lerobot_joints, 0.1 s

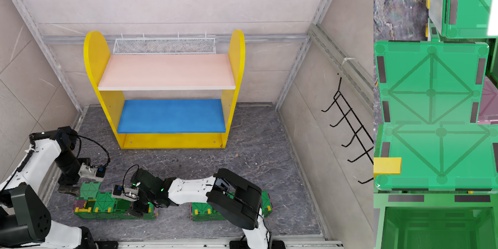R joints 66 113 67 1 -17 -16, 159 176 77, 1 74 -67, 100 -1 0, 81. L joints 11 85 67 -79 -2 100, 211 350 142, -13 -2 -99, -99 0 13, 93. Camera -123 -52 888, 64 0 -77, -1 -100 -1
{"right_j1.pos": 65.9, "right_j2.pos": 113.5, "right_j3.pos": 67.0, "right_j4.pos": 1.0, "right_j5.pos": -17.4, "right_j6.pos": -16.0, "right_grip.pos": 87, "left_j1.pos": 11.1, "left_j2.pos": 85.3, "left_j3.pos": 66.7, "left_j4.pos": -79.1, "left_j5.pos": -1.8, "left_j6.pos": 100.4, "left_grip.pos": 100}

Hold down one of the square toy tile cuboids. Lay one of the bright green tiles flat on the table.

{"right_j1.pos": 65.9, "right_j2.pos": 113.5, "right_j3.pos": 67.0, "right_j4.pos": 1.0, "right_j5.pos": -17.4, "right_j6.pos": -16.0, "right_grip.pos": 73, "left_j1.pos": 10.9, "left_j2.pos": 85.3, "left_j3.pos": 66.4, "left_j4.pos": -78.6, "left_j5.pos": -2.1, "left_j6.pos": 100.2, "left_grip.pos": 100}
